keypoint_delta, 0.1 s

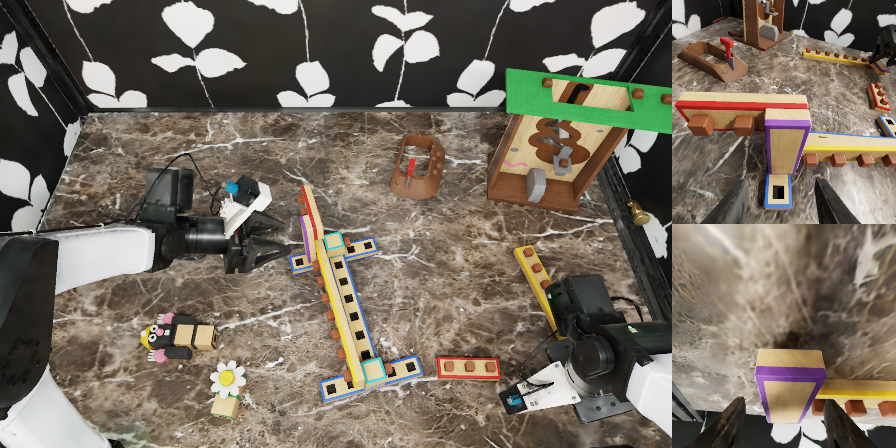R 358 672 141, 36 93 8, -23 0 97, 57. L -95 615 356, 91 37 17, 24 -15 -96, 48. Camera 712, -1 85 53, 100 1 0

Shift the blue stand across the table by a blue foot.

R501508501505499499502498507 L500500500501500496499501504
